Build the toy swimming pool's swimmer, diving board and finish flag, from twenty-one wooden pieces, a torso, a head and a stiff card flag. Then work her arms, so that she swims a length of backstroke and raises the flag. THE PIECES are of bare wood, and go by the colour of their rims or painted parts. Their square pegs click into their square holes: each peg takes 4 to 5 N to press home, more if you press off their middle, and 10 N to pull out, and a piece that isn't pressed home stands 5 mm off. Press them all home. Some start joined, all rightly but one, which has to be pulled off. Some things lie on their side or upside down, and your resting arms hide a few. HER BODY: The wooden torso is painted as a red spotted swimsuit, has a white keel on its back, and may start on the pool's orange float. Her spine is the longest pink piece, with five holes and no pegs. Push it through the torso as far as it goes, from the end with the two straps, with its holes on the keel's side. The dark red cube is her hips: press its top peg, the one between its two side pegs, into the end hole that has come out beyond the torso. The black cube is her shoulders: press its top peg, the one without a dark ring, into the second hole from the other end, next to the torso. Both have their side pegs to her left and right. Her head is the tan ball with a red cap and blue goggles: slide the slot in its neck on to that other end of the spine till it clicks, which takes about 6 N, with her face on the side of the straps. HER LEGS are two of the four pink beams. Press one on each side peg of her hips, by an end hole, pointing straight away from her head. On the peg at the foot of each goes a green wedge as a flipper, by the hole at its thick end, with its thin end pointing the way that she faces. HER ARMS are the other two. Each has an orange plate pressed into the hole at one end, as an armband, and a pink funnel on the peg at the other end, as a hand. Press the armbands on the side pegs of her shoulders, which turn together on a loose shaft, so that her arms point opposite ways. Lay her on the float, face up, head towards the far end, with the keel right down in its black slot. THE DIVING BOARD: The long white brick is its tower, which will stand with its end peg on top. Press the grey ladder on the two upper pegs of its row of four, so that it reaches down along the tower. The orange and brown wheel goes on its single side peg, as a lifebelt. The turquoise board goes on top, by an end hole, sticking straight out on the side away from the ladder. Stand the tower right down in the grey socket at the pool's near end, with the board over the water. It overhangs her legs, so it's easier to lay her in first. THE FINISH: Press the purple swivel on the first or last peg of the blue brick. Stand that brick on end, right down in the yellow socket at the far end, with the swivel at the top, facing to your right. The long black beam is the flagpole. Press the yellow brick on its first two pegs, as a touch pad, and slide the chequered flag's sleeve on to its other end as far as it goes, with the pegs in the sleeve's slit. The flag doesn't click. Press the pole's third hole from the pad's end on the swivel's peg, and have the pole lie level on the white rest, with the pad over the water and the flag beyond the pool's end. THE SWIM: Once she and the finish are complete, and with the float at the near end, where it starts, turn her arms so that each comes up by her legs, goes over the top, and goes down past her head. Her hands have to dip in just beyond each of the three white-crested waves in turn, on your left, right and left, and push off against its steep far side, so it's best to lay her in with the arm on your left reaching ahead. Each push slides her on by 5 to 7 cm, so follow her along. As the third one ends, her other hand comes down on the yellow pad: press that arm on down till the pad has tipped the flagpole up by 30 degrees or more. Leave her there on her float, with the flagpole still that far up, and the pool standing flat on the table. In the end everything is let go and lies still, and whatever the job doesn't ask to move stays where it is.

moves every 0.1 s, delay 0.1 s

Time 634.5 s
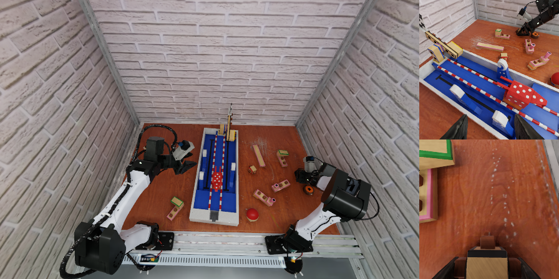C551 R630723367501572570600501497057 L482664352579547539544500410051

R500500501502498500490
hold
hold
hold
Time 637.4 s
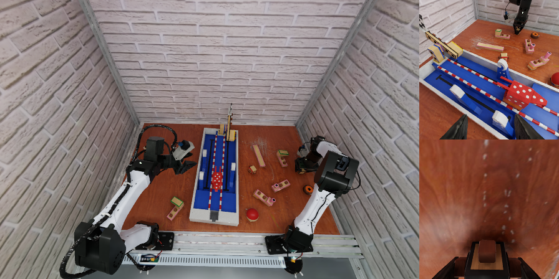C551 R631723368499600502600501495057 L482664352579547539544500410051

R496501487493500500490
R497501487493500500490
R497501488493500500490
R497501488493500500490
R496501487493500500490
R496501488493500500490
R496501488493500500490
R497501487493500500490
R497501488493500500490
R496501488493500500490
R496501488493500500490
R496501487493500500490
R497501487493500500490
R496501487493500501490
R495484487493501501490 L510493496506504505500
R493467486493501501490 L520487491512507511500
R474457480490506504490 L531484486520511517500
R456451477490512507490 L534487484525512522500
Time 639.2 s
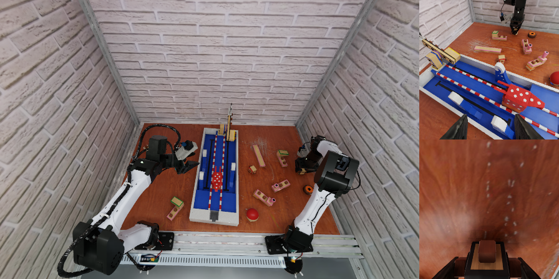C551 R630719366498600497600502494057 L489660349580547536535511407051

R436451469488517510490 L532493484527511525500
R426449465487520512490 L530495486529510526500
R423451462487523513490 L529500489530509527500
R422456457485525514490 L529505492531509528500
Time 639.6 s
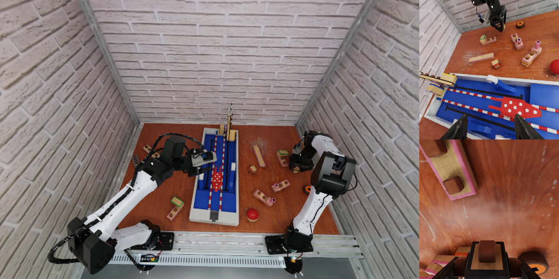C551 R610708362488599490598510481057 L504655340578552535512543410051

R421459455483526515490 L529511494531509529500
R422459456483526515490 L528513495531508529500
R422458458483527515490 L528513495532509528500
R422457458483527515490 L529513495533509527500
